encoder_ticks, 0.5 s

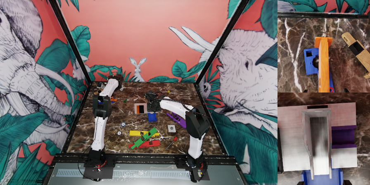R joints 40 111 84 -46 14 37, 361 -62 83, 38 0 -93, 0 -100 0, 42. L joints -10 138 129 -78 -49 -98, 488 344 124, 15 73 -67, 99 -8 13, 38. Camera -129 56 874, 64 -1 -77, 1 -100 1
2500,3312,3003,1528,2210,2474,42,1933,3620,3514,1158,1491,930,38

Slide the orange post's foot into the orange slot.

2500,3312,3003,1528,2210,2474,41,1990,3737,3669,1088,1518,1001,38
